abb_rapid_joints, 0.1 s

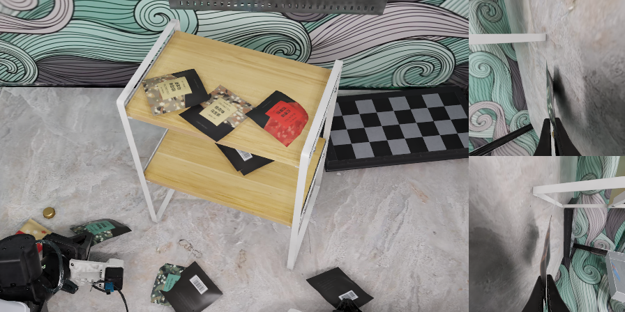R joints 72 68 16 -20 61 -20, 190 -193 67, 88 -13 -46, 45 -7 89, 3. L joints 6 86 10 45 23 103, 322 273 50, 83 -29 -48, -46 14 -88, 3. Camera -126 0 924, 59 0 -81, 0 -100 0
T_ROB_R: MoveAbsJ [71.5,67.6,15.8,-20.4,61.3,-20.0], vmax, fine, tool0;
T_ROB_R: g_MoveTo 2.9;
T_ROB_L: MoveAbsJ [5.9,86.2,10.4,45.2,22.9,102.9], vmax, fine, tool0;
T_ROB_L: g_MoveTo 3.1;

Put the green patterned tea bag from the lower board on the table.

T_ROB_R: MoveAbsJ [70.1,71.6,15.2,-17.3,60.4,-18.5], vmax, fine, tool0;
T_ROB_R: g_MoveTo 0.0;
T_ROB_L: MoveAbsJ [5.2,87.9,11.2,47.0,21.8,102.7], vmax, fine, tool0;
T_ROB_L: g_MoveTo 0.0;
